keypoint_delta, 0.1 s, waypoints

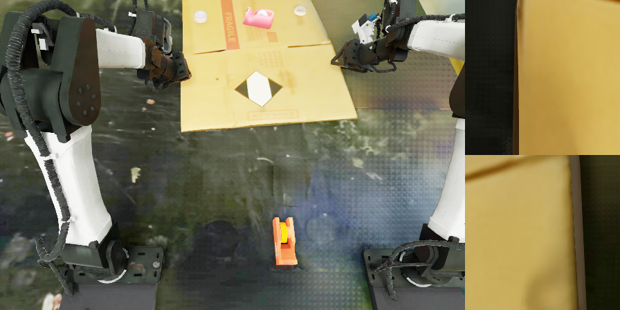R 338 555 609, -39 78 49, 91 41 8, 41. L -140 562 554, 28 80 53, 92 -38 9, 41. Camera 596, 1 89 46, 100 -2 0

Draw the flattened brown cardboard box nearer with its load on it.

R508516499511504506505496505 L490512497489499508496493509
